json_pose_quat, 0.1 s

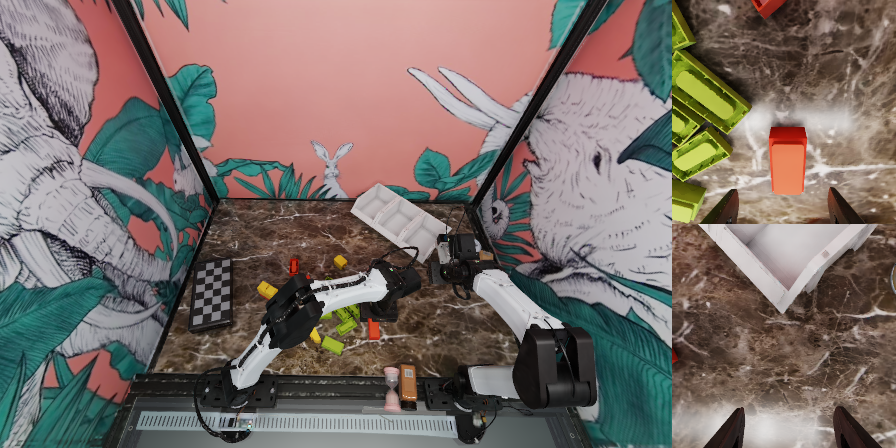R 327 -282 115, 48 3 -88, 6 -100 0, 57. L 191 -74 67, -1 2 -100, 1 -100 -2, 56. Camera -113 53 894, 63 0 -77, 1 -100 1
{"right": {"position": [0.327, -0.282, 0.115], "rotation": [0.006, -0.969, -0.028, -0.246], "gripper": 0.057}, "left": {"position": [0.191, -0.074, 0.067], "rotation": [0.008, -1.000, -0.004, 0.003], "gripper": 0.056}}

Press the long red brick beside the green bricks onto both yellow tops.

{"right": {"position": [0.328, -0.282, 0.115], "rotation": [0.005, -0.968, -0.028, -0.248], "gripper": 0.056}}
